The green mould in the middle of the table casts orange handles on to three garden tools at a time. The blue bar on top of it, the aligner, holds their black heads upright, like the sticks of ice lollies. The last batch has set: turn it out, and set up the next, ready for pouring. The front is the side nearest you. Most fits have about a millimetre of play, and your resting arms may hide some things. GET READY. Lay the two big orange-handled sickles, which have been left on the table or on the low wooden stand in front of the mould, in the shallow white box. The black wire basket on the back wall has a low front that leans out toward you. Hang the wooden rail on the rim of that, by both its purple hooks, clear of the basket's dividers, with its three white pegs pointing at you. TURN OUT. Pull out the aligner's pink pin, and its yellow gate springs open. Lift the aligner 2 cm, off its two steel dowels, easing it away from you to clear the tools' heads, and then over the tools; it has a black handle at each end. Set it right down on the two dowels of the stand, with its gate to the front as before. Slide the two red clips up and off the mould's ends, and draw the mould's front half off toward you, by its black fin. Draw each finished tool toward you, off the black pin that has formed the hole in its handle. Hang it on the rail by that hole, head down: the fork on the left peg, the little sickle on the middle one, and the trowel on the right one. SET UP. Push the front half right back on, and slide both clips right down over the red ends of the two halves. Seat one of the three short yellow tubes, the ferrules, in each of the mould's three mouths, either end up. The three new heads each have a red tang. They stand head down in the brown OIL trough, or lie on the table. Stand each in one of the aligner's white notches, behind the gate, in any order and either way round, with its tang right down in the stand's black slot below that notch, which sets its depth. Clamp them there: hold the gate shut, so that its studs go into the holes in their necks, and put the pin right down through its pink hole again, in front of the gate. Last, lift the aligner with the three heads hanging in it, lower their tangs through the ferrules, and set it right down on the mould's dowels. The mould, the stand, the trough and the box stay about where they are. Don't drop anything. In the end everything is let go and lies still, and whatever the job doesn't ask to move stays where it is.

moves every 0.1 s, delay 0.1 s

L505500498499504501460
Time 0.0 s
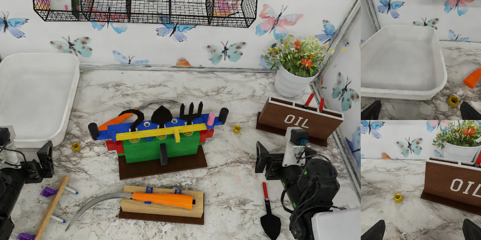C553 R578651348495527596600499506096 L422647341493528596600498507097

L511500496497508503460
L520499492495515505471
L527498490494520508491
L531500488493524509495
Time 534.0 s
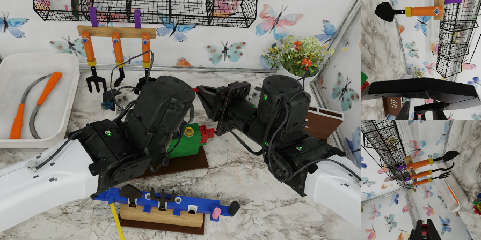C553 R521605351437522574493593465008 L509602348522535591507406534021

R501498499 L499499500500499500488
R500498499 L499499500500499500489
R500498499 L499499500500499500489
R500498499
R500498499
R500498499
R500498499
R500498499
R500498499
R501498499
R500498499
R500498499501499500516
R500498499501499500516
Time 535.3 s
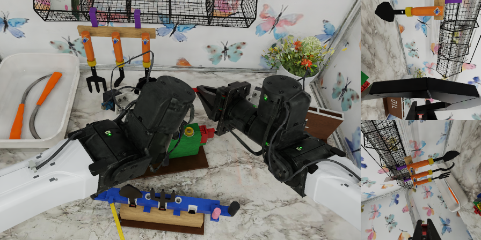C553 R521605351437522574493593465009 L509602348522535591507406534012

R500498499501499500514
L501497500
L501496499
L501497500
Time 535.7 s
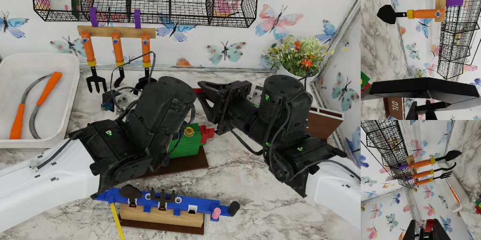C553 R521604351437521574492594466023 L508603349520536591507407535012

L501497500
L501497500
R507499493 L502497499
R512498486 L502497499
R517495479 L503500494501503503490
R521494477 L504503490501504507490
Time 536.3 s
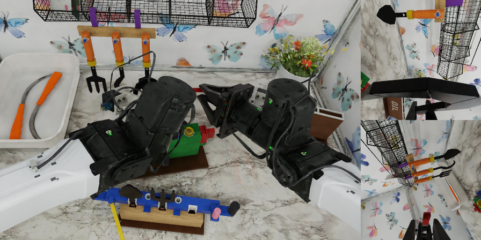C553 R523604348436520574492594467023 L508603349520536591507407535012

R517502482499499495512 L506508482502507514490
R513511487499497490512 L507513475502509521490
R510520489499494482507 L506518471503510525490
R512526488500493477500 L503516470503510527490
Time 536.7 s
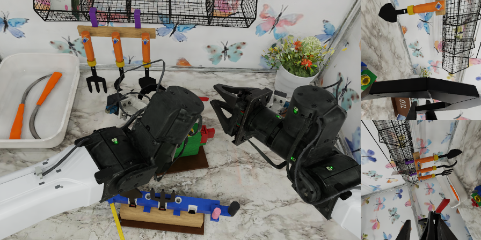C553 R528600343436519574495596471035 L511605344521537590520408533012

R514525485502492474500 L501513470504510527490
R515521483504491473500 L500509470504510527490
R515520482504490473500 L499509470505510527490
R515520483504489472500 L498510470505510527490
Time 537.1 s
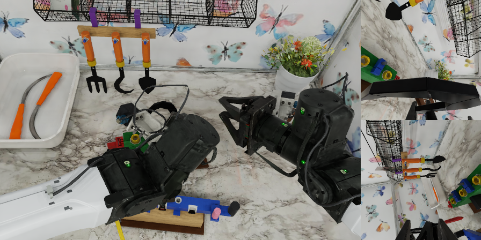C553 R533606339437531571518595475035 L514611336520541589545416529012

R514519483505489472500 L497512470504510527490
R514516483505489473500 L497511471504510527490
R515513483506489473500 L497511471504510527490
R516512483506490473500 L497512471504509528490
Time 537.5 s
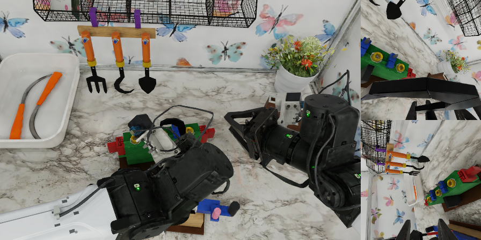C553 R537611334439543567544588484035 L517615327519543588567429520012

R517512484506490473500 L497514471504509529490
R517513484506490472500 L497516472504509529490
R519514485506491472500 L497518473504509530490
R520514485506491472500 L498521474504509530490
